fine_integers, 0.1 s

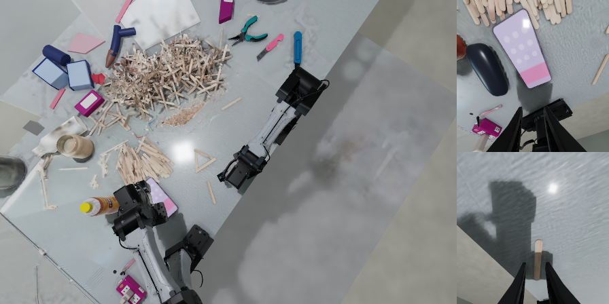R 5 -76 19, 0 1 -100, 89 -45 0, 31. L 155 248 110, -2 0 -100, -60 -80 1, 34. Camera 4 45 1093, 8 -12 -99, -81 -58 0
539,-7645,1918,-26679,-16446,-47,3093,15524,24773,10998,29794,-9880,-303,3416

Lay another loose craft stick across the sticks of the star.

535,-8090,1154,-26783,-16516,53,3166,15519,24765,10998,29794,-9880,-302,3362
